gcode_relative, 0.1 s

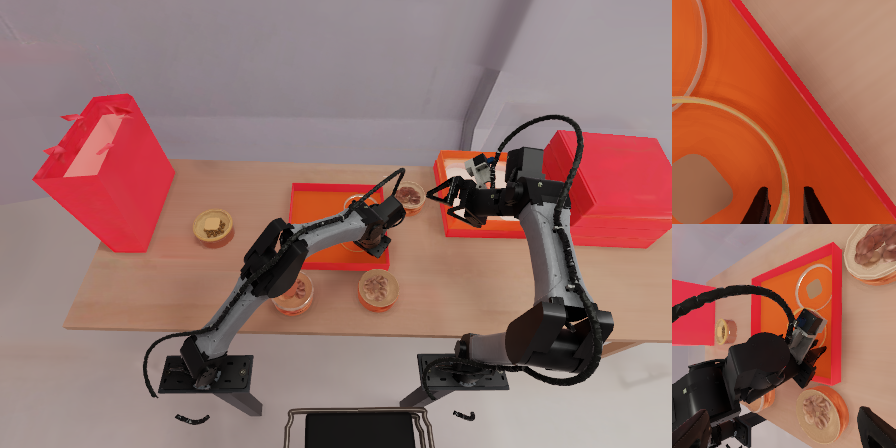R 313 -243 269, 45 63 -63, 2 -71 -71, 92. L 348 -106 20, 31 -15 -94, -61 -78 -8, 23. Camera -177 27 909, 56 -3 -83, -1 -100 3

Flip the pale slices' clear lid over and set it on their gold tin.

T1 G91 G1 X0.0 Y0.0 Z0.0 A0.0 B0.0 C0.0 S93.2
T2 G91 G1 X0.0 Y0.0 Z0.0 A-0.2 B-0.2 C0.0 S23.7
